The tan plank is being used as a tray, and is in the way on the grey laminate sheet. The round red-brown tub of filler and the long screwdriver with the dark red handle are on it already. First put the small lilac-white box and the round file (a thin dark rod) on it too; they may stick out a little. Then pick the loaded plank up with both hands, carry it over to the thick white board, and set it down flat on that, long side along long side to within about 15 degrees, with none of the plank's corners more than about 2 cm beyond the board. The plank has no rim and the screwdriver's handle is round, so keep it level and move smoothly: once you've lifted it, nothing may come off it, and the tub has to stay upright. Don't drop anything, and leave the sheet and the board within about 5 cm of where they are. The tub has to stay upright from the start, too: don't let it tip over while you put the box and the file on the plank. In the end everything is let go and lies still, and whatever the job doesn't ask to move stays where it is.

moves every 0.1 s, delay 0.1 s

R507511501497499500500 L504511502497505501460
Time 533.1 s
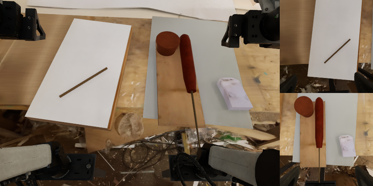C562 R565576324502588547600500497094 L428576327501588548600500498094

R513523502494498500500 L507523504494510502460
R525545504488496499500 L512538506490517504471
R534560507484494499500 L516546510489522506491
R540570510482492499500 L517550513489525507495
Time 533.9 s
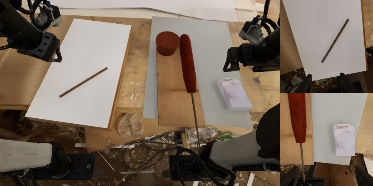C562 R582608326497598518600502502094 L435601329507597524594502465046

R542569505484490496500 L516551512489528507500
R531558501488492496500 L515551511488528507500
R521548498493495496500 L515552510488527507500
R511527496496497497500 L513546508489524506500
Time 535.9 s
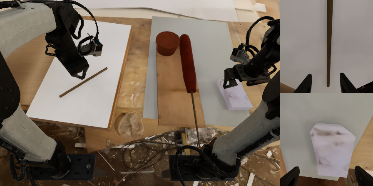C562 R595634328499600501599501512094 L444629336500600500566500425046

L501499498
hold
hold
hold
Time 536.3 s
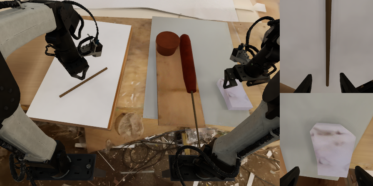C562 R595634328499600501599501512094 L444629335500600499566499425046

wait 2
R509508503503500498500 L502508505503501500500
R518516506505500497500 L503516510506502500500
R519524508506500497500 L503523510506502500500
R518526513507501496500 L502524513507502500500
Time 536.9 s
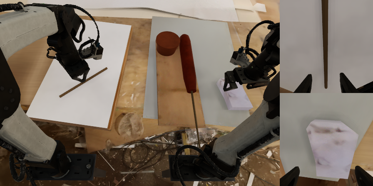C562 R597637325498600500599502511094 L444632333500600497565498424046

R508526509504500497500 L501523508504501500500
R502525505502500499500 L500524503501501500500
R502516505 L500516503
R504507508503500498500 L500508507503501500500
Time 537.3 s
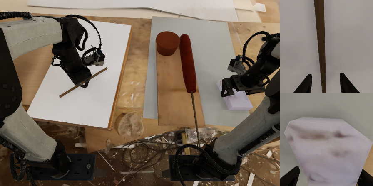C562 R598646324497600498599503510094 L444639332500600496565497424046

R505501510504500498500 L501502510505501500500
R505499510504500498500 L501501510505501500500
R505499510504500498500 L500501509504501500500
R505499510504500498500 L500501508504501500500
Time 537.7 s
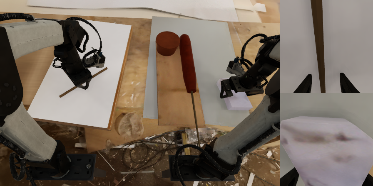C562 R598647324497600497599503510094 L444640332500600496565497424046

R504499509504500498500 L500500507503501500500
R503499508503500498500 L500500505
R502498506 L500500503
R501498504
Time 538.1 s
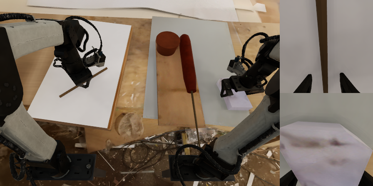C562 R599648325499600500599501510094 L444641334500600499564499423046

R500498502
R500498502
R500498502
R500498502
R500498502
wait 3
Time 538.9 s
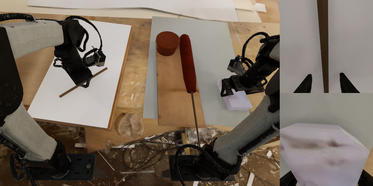C562 R599647326499600500599501510094 L444641334500600499564499423046

hold
hold
hold
R500500499500500500460 L500499500500499500460
R500500499500500500460 L499499500500499500460
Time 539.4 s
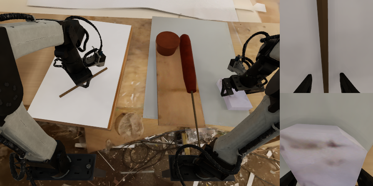C562 R599647326499600501599501510086 L444641334500600499564499423035

R500500499500500500460 L500499500500500500476
R500500499500500500460 L500499500500500500492
R500500499500500500460 L500499500500500500493
R500500499500500500460 L500499500500500500493
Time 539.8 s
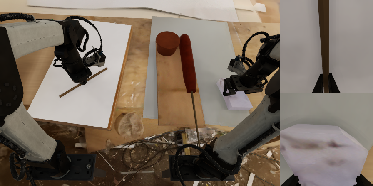C562 R599647326499600501599501510075 L444641334500600499564499423009

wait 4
R499486500 L501487500500498499493
R499472500 L503476500
R496449499 L520469503498486495493
R492429496 L537467505497475491493
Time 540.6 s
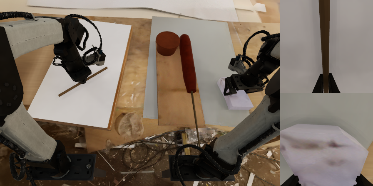C562 R599645326499600501599501510075 L445638334500600498565499424009

R470433488 L559477506494460485493
R448446479499501501490 L573490504491449480493
R423471469496502503490 L578500503488442477493
R412489463494504504490 L580501506488438476493
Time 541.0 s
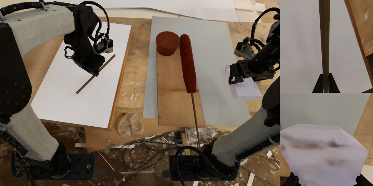C562 R592626328502600506599497511075 L462632337511599498584489447009

R410499462493506504490 L568496512492445479493
R413499465495508502490 L557493518496454481493
R417498468497510501490 L537492518499468486493
R419498468498512501490 L522493516500480489493
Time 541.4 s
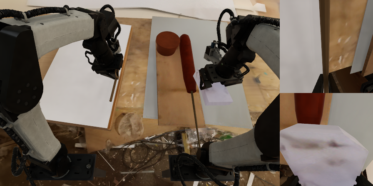C562 R562625320500600502599500515075 L480634335526597496596474492009

R421499468498513500490 L513495512501488492493
R424502468498514500490 L510495511502493494493
R444511473497514500490 L509494510502495494493
R463519478498514500490 L508495509503497495493
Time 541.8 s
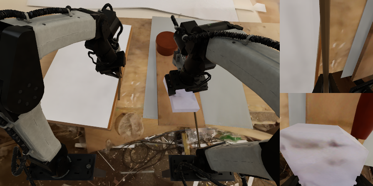C562 R533625313499600502599501514075 L483633336529596498596471504009

R484531488499512500490 L507495508503498495493
R492540495500509500490 L505496507502499497493
R496543500501505500490 L503497505
R498542503501503501490 L501497503
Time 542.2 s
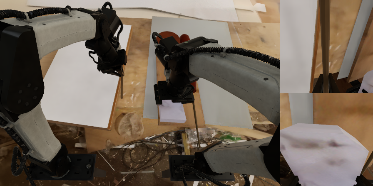C562 R528634308500600499600500505074 L485633338533595500594467506009

R497528506503502502490
R496515507503501502490
R496506506503501502490
R498504503
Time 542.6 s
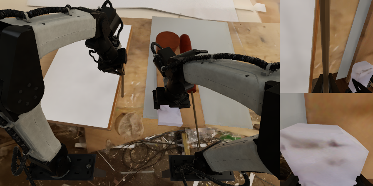C562 R527642308500600500600500503074 L485632338533594501594467506009

R500504500
R500504498
R500504498
R501503497
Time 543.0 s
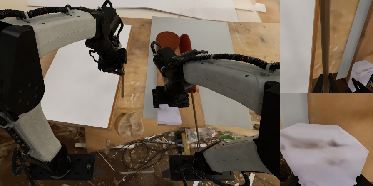C562 R527642309499600501600501503074 L485632338533594501594467506009

R500502499
L499501499
L499501499
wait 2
R500504499
R500507499
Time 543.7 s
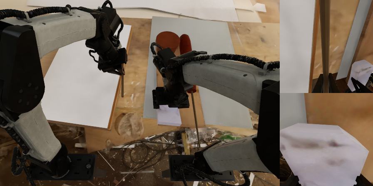C562 R527643309499600501600501502074 L485632338533594500594467506009

R500507499500500500520
R499504500500500500520
R499501502500500500518
hold
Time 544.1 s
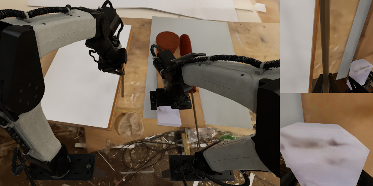C562 R527645308500600500600500502093 L485632338533594500594467506009

hold
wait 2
R499485501
R499470501
R501451502501499501500
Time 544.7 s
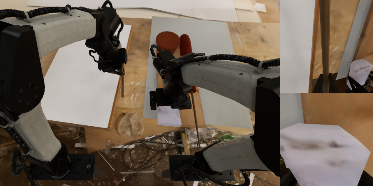C562 R527644309500600500600500502093 L485632338533594500594467506009

R504437500501498501500
R524444504503489503500
R544458510504480504500
R567478519506468505500
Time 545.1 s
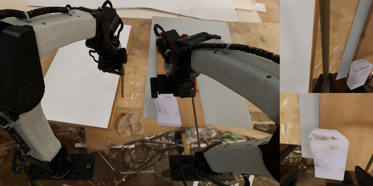C562 R529629314496600507600504505093 L485632338533594500594467506009

R572487527509457507500
R569490536514448511500
R564492543518443513500
R551502551521437515500 L512500499
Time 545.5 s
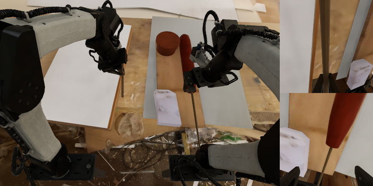C562 R555626321488599511595509529093 L485632338533594500594467506009

R541508557524434516500 L525501498
R526515563528430518500 L549502497
R516519565530430519500 L568501497
R504520554528438518500 L580500500501497499493
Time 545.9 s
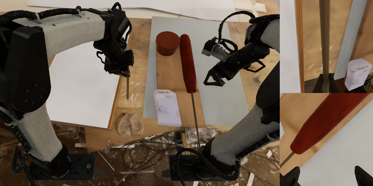C562 R573632338467593514565512575093 L494633336532595498595468502009

R495518540523448517500 L582500502502495499493
R484516518515464514500 L581500504502493499493
R479515505509477511500 L581501504502492499493
R480508496504487509500 L570503504501492499493
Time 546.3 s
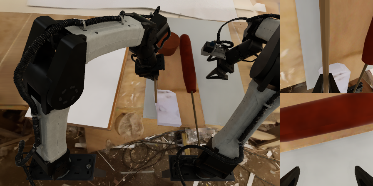C562 R576642353451586513523498597093 L521634334533595498595467499009

R485503495502492507500 L558506502500492500493
R487502495501495506500 L533513502499492502493
R487502495500496506500 L516518504499493502493
R488502495499497506500 L503514503499494502493
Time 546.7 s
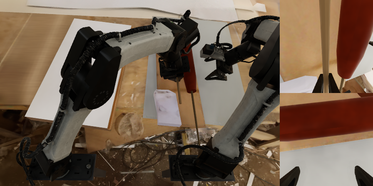C562 R575643353449585513516495599093 L540637334534594499594466500009

R489501496499497505500 L501507504500495501493
R490502495498498505500 L502501505501496500493
R492502495498499504500 L502500505501496500493
R495501495498500502500 L502500505501497500493
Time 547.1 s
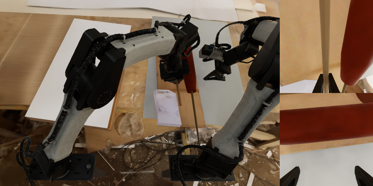C562 R573643353446583513514494599093 L540640334533595499594467503009

R497499496 L502500505501497500493
R499499497 L502500504
R500498498 L502499503
R500498498 L502499502
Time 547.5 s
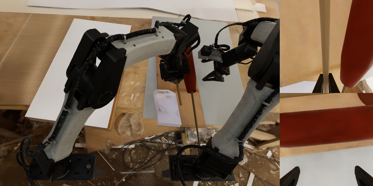C562 R572644352445583512514495599093 L540640334532595500595468505009

R500498498 L502499502
R500498499
hold
hold
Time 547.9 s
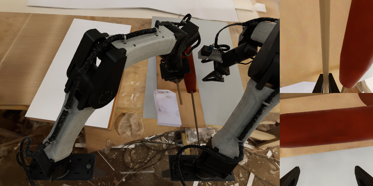C562 R572644352444582511514496599093 L541640335532595500594468505009

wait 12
L501509499
L502518499
L502526499
L500533496
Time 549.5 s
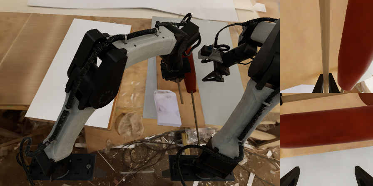C562 R572644352444582511514496599093 L542641336534594502594466505009

L498528494
L498519494
L498509495499500501517
L498509495499500501517
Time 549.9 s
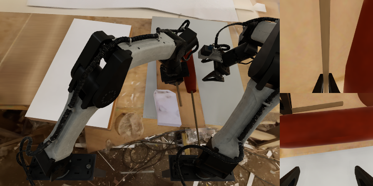C562 R572643352445582511514496599093 L542646336534594501594466505010

L498509495499499501514
L492511494498499504500
L491511494498499504500
L491512494498499504500
L487499494499499504500
L482486494499499504500
L472476496503506503500
